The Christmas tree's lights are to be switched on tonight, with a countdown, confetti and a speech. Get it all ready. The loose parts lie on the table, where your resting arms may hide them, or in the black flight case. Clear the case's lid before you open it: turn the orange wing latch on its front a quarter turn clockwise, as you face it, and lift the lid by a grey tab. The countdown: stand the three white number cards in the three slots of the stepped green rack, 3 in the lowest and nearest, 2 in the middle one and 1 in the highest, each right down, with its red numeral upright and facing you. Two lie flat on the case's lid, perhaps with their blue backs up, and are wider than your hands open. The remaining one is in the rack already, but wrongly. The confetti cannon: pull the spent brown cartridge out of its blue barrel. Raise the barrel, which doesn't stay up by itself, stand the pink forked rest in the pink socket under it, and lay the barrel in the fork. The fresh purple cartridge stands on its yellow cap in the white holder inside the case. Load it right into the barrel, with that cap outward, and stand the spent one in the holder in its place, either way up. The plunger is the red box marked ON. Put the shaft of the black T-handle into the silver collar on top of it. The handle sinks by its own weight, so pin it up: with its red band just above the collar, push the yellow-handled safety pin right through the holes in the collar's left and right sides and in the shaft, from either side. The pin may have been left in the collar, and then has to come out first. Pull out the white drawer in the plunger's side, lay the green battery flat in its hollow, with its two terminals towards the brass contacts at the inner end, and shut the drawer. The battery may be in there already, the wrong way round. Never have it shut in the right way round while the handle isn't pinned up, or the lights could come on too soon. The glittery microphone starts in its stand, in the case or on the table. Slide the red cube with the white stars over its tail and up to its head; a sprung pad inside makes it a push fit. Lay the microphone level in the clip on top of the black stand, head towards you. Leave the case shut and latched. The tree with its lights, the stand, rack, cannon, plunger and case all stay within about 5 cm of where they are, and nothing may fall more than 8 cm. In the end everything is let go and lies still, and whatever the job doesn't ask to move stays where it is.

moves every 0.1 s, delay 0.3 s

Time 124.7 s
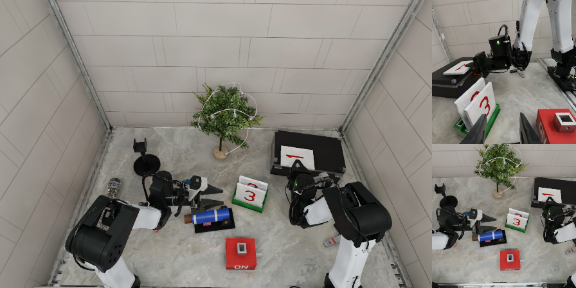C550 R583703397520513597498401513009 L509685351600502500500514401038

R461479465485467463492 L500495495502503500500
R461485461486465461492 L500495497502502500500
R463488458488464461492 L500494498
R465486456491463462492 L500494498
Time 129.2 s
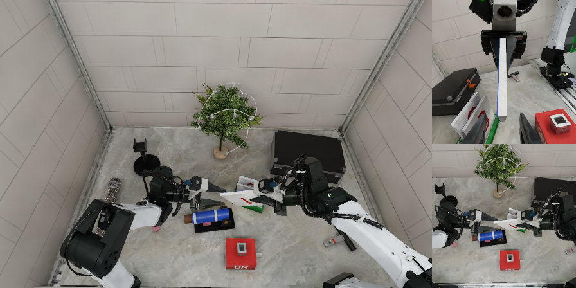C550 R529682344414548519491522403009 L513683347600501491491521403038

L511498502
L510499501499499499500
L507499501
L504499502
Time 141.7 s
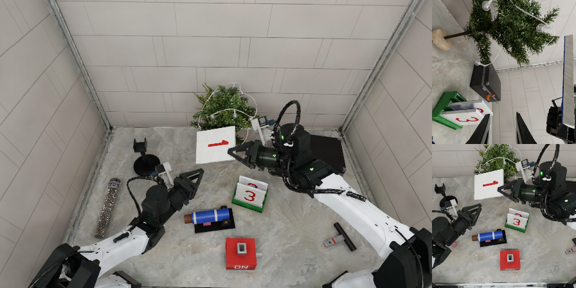C550 R515650367413530540456417466009 L493685370561517578530405498030

R549531488500490464492 L492559483469523536500
R549535485499487463492 L488554474467526533500
R550537486501481461492 L485544462465528528500
R551537487502476459492 L483535454463529524500
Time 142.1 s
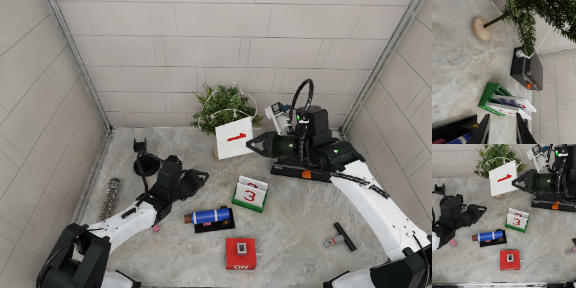C550 R528646368424549544435438456009 L494700374558557559564424511030

R546541495504471460492 L481522449463529518500
R541545502505467461492 L481511446462528514500
R532554513505464464492 L483502449466525509500
R525560522505462467492 L486495453469521505500
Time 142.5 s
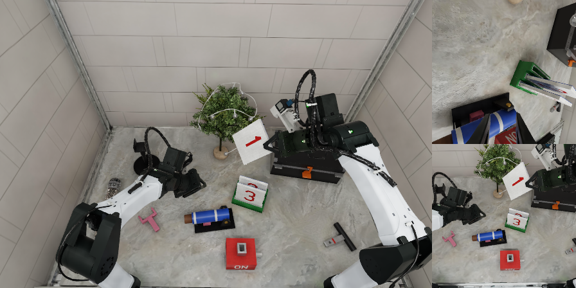C550 R541650370439569539426469440009 L490709368551582525583445511030

R515569524503464472492 L489494464476515503500
R508574524501467476492 L492493475482510501500
R502568510498475483492 L495496482488506501500
R497561500497482488492 L498498486491504501500
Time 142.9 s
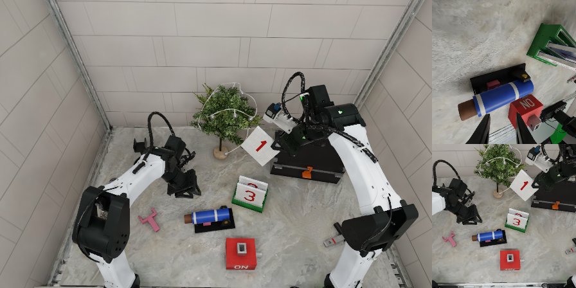C550 R548665380454584529444498417009 L485707360547588494588454507030

R495547487494489493492 L499500488493502501500
R493533481494493496492 L500500492494502501500
R495521479495496499492 L500500493495501501500
R498516477495498499492 L500500494495501501500
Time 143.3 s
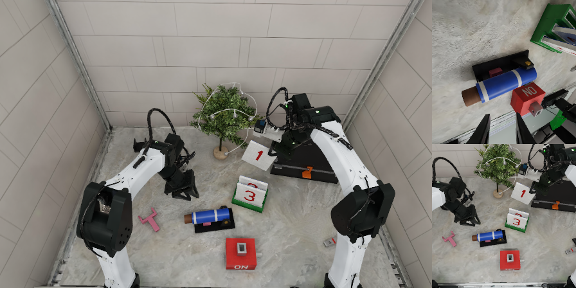C550 R549683384462590520462505408009 L484706358546588487589454505030

R500510475496499500492 L500501495495501500500
R499506475496499500492 L500501496497501500500
R500505477495499500492 L500501497
R501507480495500500492
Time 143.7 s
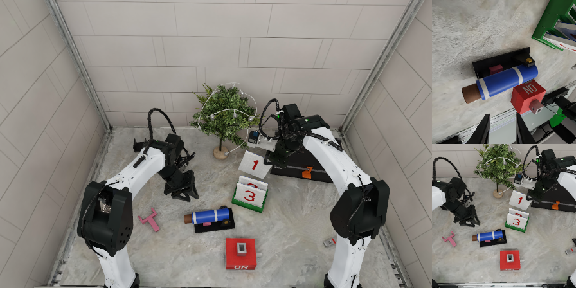C550 R547689382463591518465504407009 L484706357545588484589455506030

R503509482494500500492
R503510482493501500492
R503508483494500500492
R503509483494500500492
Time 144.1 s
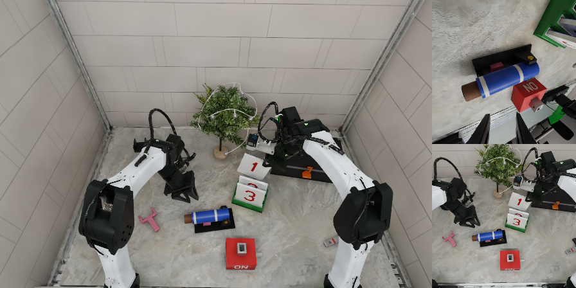C550 R546690380463591519466506406009 L484707356545587482589455506030

R503510482493500500492
R503509482494500500492
R503509482493500500492
R504510481493500500492
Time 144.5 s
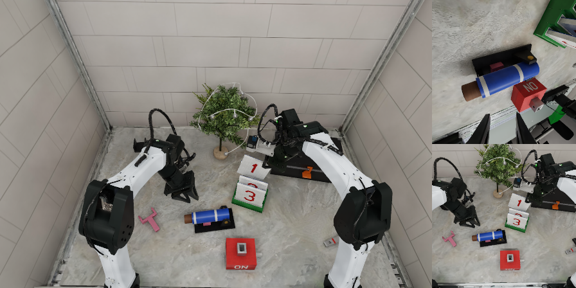C550 R546692380463591519466506406009 L484707356545587482589455506030

R504508481493500500492
R504507481493500500492
R503504481493500500492
R503503481494500500492
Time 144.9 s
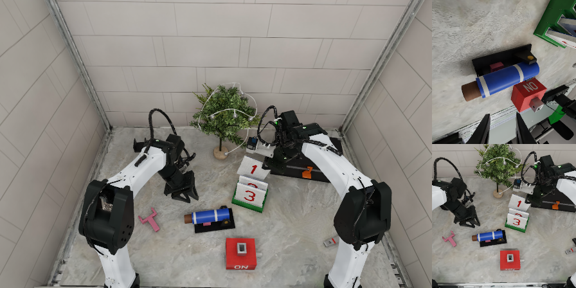C550 R546694380463591519466505406009 L484707356545587482589455506030

R503503481493500500492
R503502483494500500492
R501501488495500500492
R500502491496500500492
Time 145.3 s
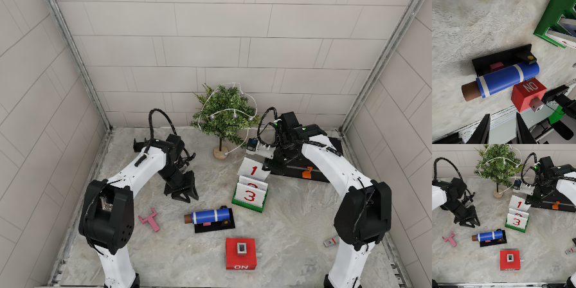C550 R547694379463591518466504406009 L484707356545587482589455506030

R499502494497500501492
R499501497
R499500499
hold
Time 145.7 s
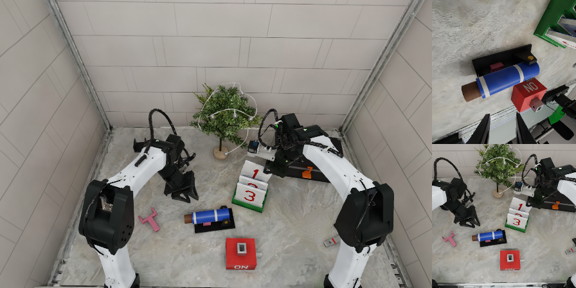C550 R547695376464592515465502406009 L484707356545587482589455506030

hold
hold
hold
R500501501
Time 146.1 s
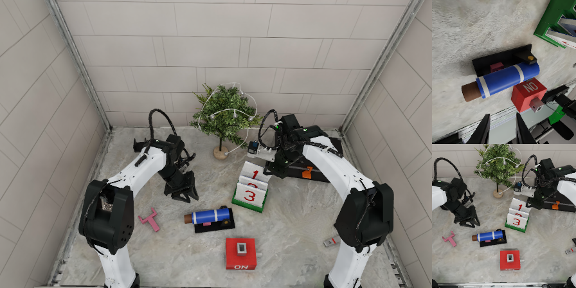C550 R547695376463592514465500406009 L484707356545587482589455506030

R500502500
R501503499
R501504498
R500503500
R500501502
R499500502
R499500502
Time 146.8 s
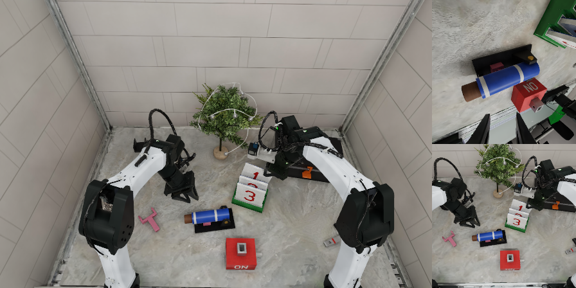C550 R547696374463592513465499406009 L484707356545587482589455506030

R499500502
hold
hold
hold
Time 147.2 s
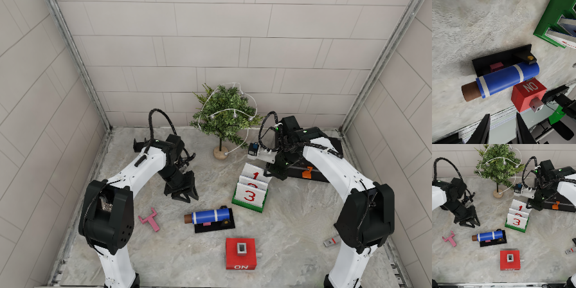C550 R547696375463592513465499406009 L484707356545587482589455506030

hold
hold
R500502500
R500503500
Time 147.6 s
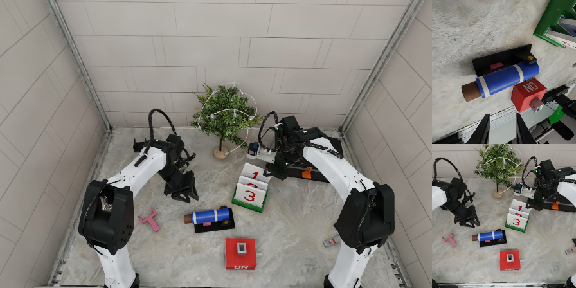C550 R547696375463592514465500406009 L484707356545587482589455506030

R500505501
R500505501
R501505501
R501505501
R501504501
R501504501
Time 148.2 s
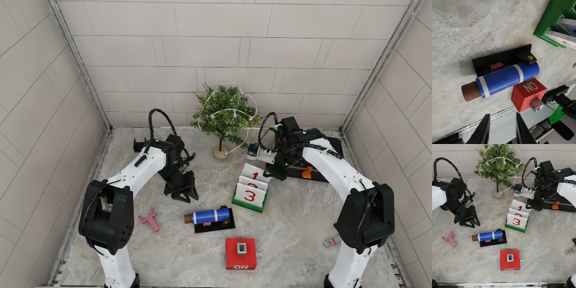C550 R547697375463592514465500406009 L484707356545587482589455506030

R501504501
R502504501
R504503501
R506502500
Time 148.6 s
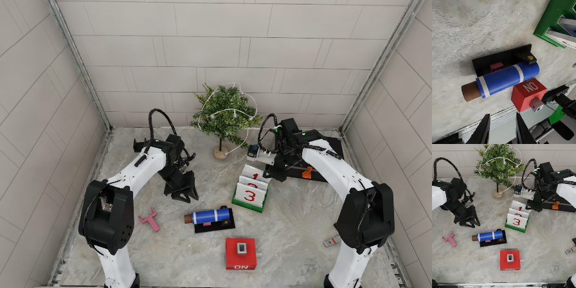C550 R547699375463592513465500406009 L484707356545587482589455506030

R509501499
R511501498
R509501498
R508502499
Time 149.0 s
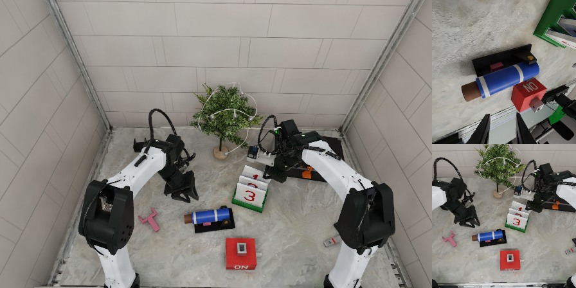C550 R547699374463592514465500406009 L484707356545587482589455506030

R505502499
R505502499
R505501499
R505501500
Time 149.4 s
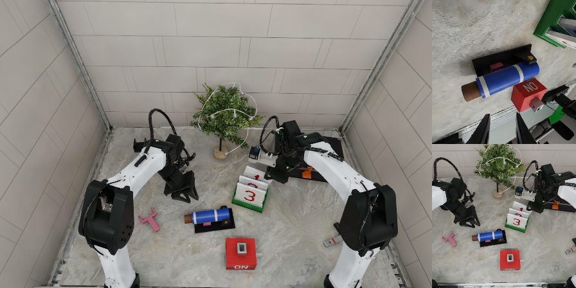C550 R548700374463592514465501406009 L484707356545587482589455506030

R504501500
R503501500
hold
hold
hold
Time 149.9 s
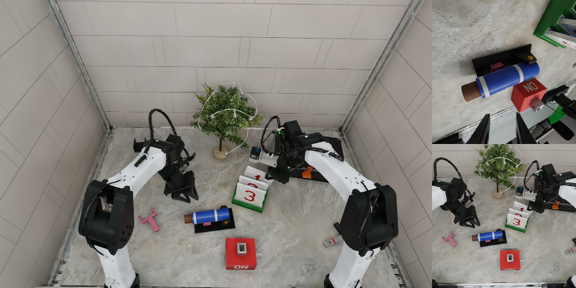C550 R549700374462592514466500406009 L484707356545587482589455506030

R500504501500501498492
R499507501
R498509500499501496492
R498511499497501495492
R499510500497502494492
R498510501497502493492
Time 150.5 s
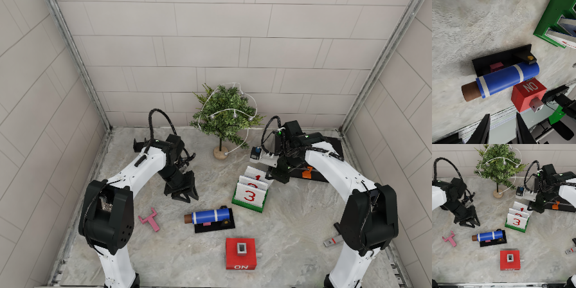C550 R549700374462591514466500406009 L484707356545587482589455506030

R497509502496502492492
R496509503496502492492
R496510503496502492492
R496510502496502493492
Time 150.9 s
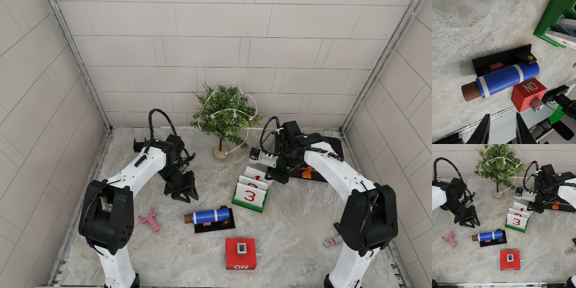C550 R549700374464592514466501406009 L484707356545587482589455506030

R496509503496501493492
R496509503496501493492
R495509504496501493492
R494509504497501493492
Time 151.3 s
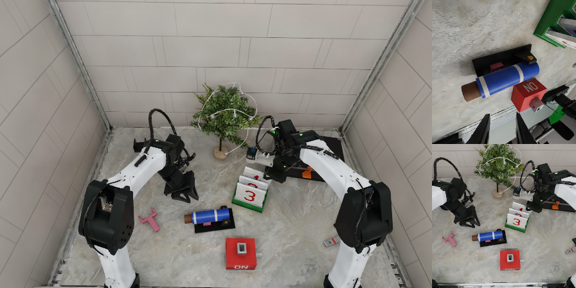C550 R548700374468594512466500406009 L484707356545587482589455506030

R495508504497501494492
R496508503498501495492
R497508502498501496492
R498508502498501497492
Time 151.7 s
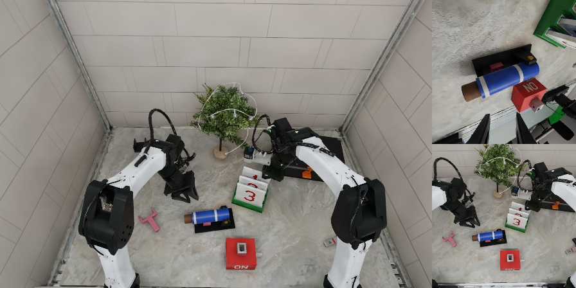C550 R547700375471595510466500406009 L484707356545587482589455506030

R497508502498501497492
R497508503499501497492
R498507502
R499504501
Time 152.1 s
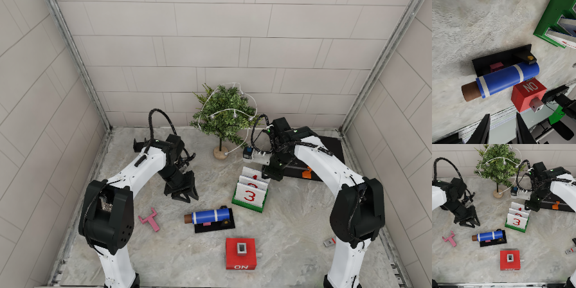C550 R547701375472596510466499406009 L484707356545587482589455506030

R500501502
hold
hold
hold
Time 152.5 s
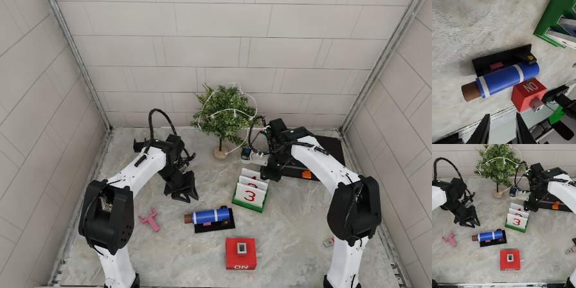C550 R546702375475596509465499406009 L484707356545587482589455506030

hold
R500500501500500500514
R499500501500500500510
R500500501500500500508
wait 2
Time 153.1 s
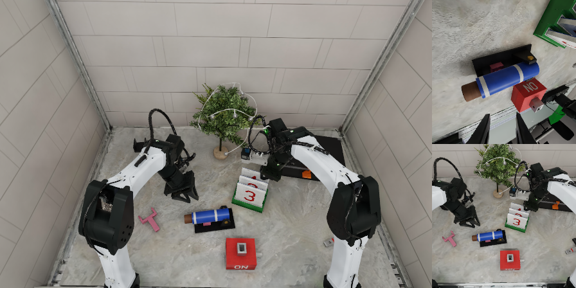C550 R546702376475596509465500406020 L484707356545587482589455506030

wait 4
R505490494498500500500
R510480490497500499500
R512468496500499499517
R513459502505499500517
R521465509515500500510
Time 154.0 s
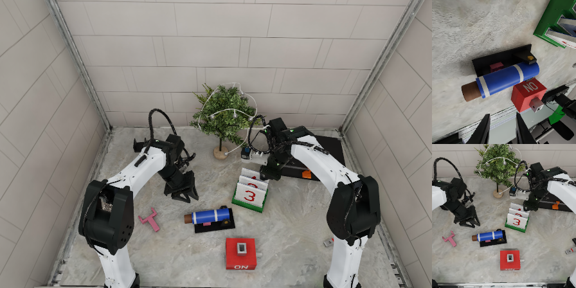C550 R546701375475597508465499406019 L484707356545587482589455506030

R530475513524501499500
R535483510529502498500
R534482513533502498500
R533484518537503498500
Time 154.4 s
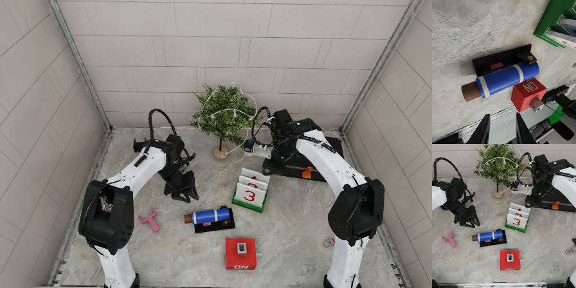C550 R550694377476596515465506407036 L484707356545587482589455506030

R534487521540504497500
R540493517543506496500
R543494516546507495500
R542495513545508495500
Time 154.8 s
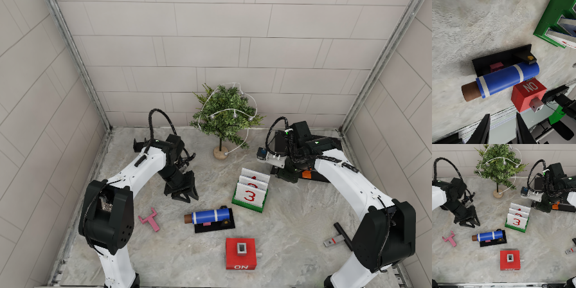C550 R561695375480590539463530412036 L484707356545587482589455506030

R538494513543508494500
R531491515540507494500
R527489514537506494500
R524484515535506494500
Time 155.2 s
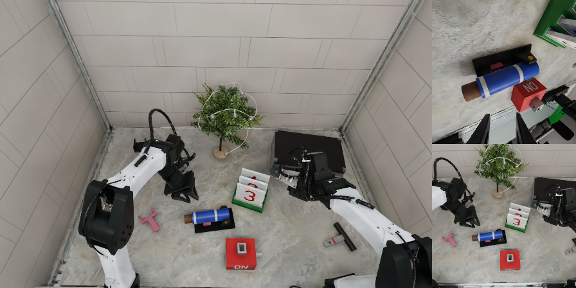C550 R574705371490575566461558428036 L484707356545587482589455506030

R522481514533506494500
R519478515532505494500
R518478515530505494500
R518480515528504492500
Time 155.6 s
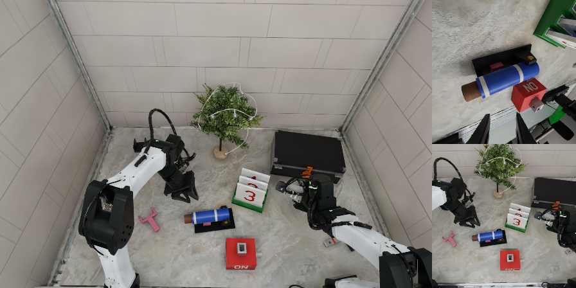C550 R581712371498559581464575444036 L484707356545587482589455506030

R518481515526504491500
R518479516525504490500
R517479517525504489500
R518481518524504488500
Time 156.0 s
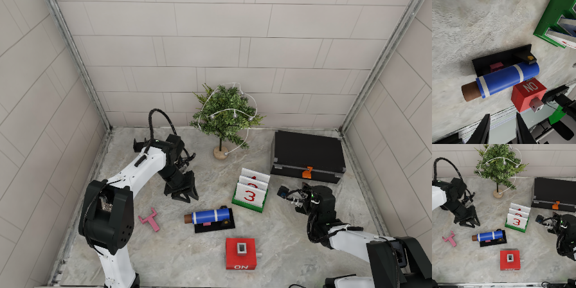C550 R585714373504545589469585458036 L484707356545587482589455506030

R519485519522504487500
R520491520519505487500
R520495522517504486500
R516494524514504490500
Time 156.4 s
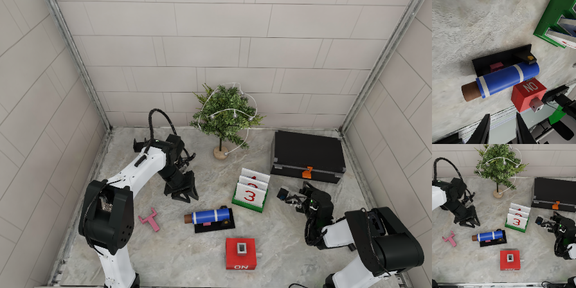C550 R589720377509535593479592467036 L484707356545587482589455506030

R514492524512503493500
R510483517512503496500
R508481509510502498500
R506482503508502498500
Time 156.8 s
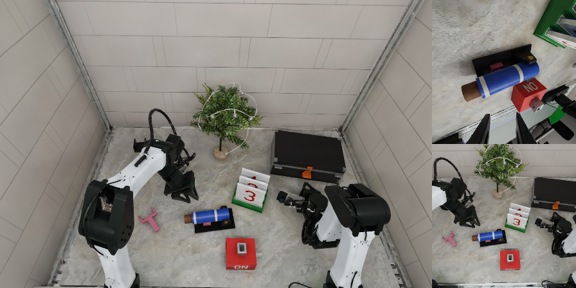C550 R593728383514532594488595470036 L484707356545587482589455506030

R506483502507502499500
R506484501507502499500
R506485501506502499500
R506486501506502500500
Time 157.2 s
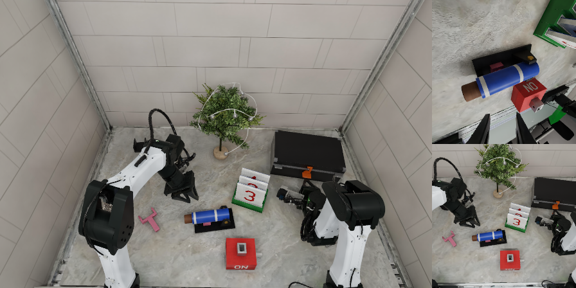C550 R594727385515529595490596473036 L484707356545587482589455506030

R504491500504502500500
R502494499
R501497498
hold
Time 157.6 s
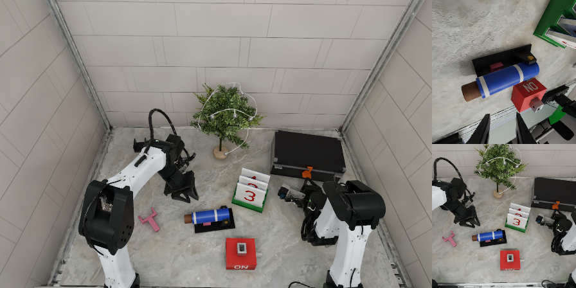C550 R595724386517524596490597478036 L484707356545587482589455506030

hold
hold
hold
R500501509499499500500
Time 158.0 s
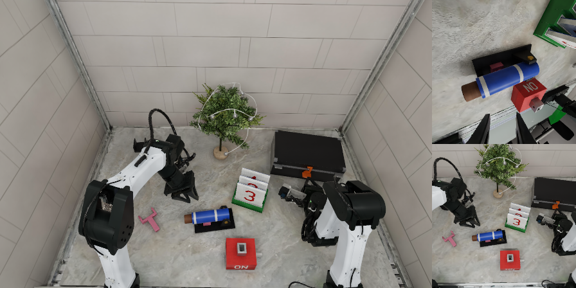C550 R596723385517523596490597478036 L484707356545587482589455506030

R501504517
R501504522
R501506522
R501513516497499500500
R501515514496498500500
R500514510497498500488
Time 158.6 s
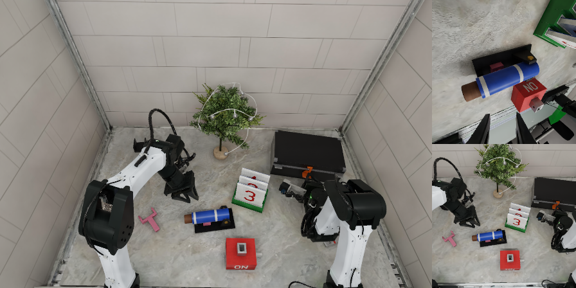C550 R597721390519520596490598482036 L484707356545587483589455506030

R498513506496498500488
R497510504497498500493
R498507505
R498507505
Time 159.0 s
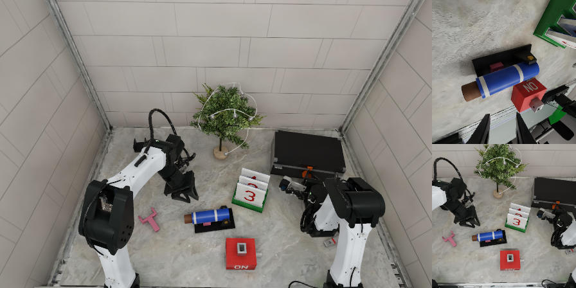C550 R598723393519521596490597480025 L484707356545587483589455506030

R498507505
R498507503499498500487
R498506501499499500487
R499503501499499500492
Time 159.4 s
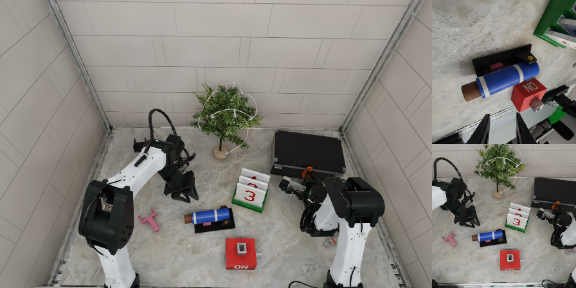C550 R598723394518522596490597480025 L484707356545587483589455506030

hold
hold
hold
hold
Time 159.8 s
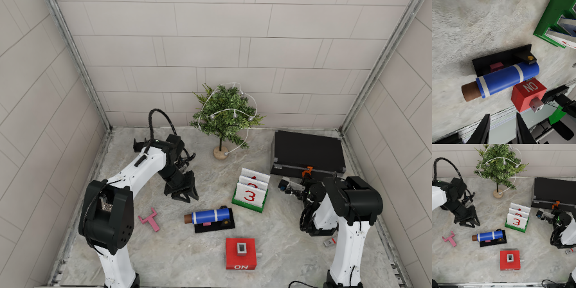C550 R597725394517523596490597478012 L484707356545587483589455506030

R500499500500501502500
R500499500502502510500
R500499500503504517500
R500499500504506528500
R500499500505508536500
R500499500506509541500
R500499500507509543500
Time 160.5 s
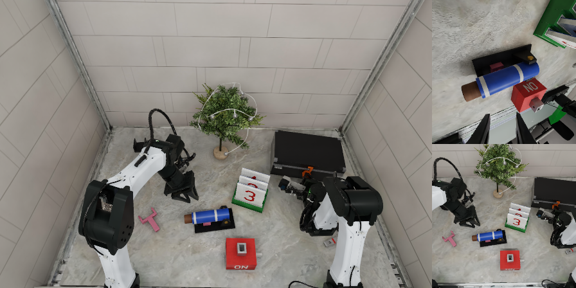C550 R597725394517523596479596481012 L484707356545587483589455506030

R500499499507510544500
R501499499507510545500
R501499499507510545500
R501499499507510545500
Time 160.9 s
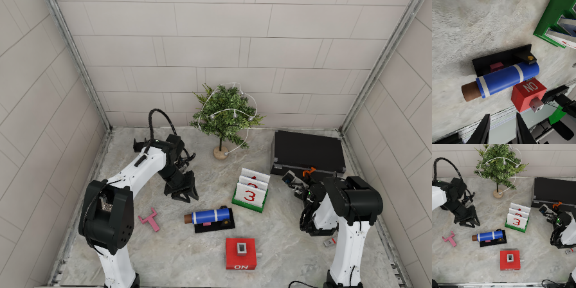C550 R597725394516523596444582490011 L484707356545587483589455506030

R501500499507510545500
R501500499507510545500
R501500499507510545500
R501500499506510545500
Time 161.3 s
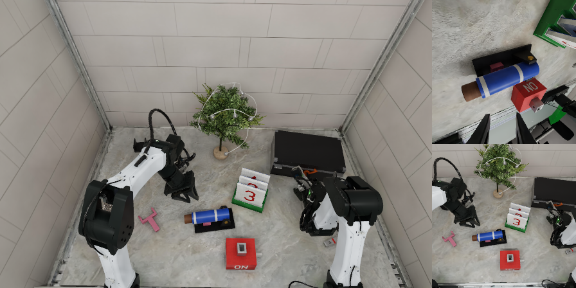C550 R596725394516522596416554502011 L484707356545587483589455506030

R501500499506510545500
R501500499506510544500
R501500499505509539500
R501500499505508534500
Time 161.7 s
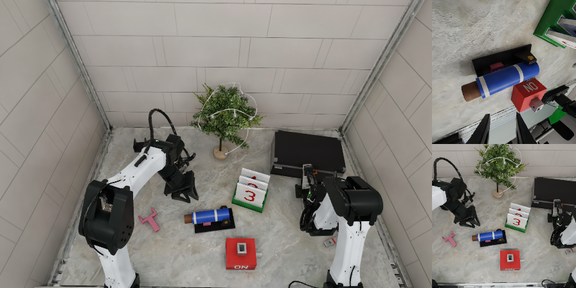C550 R596724394516521596402515513011 L484707356545587483589455506030

R501500499503506525500
R501500499502504518500
R500500499501503511500
R500500499501502508500
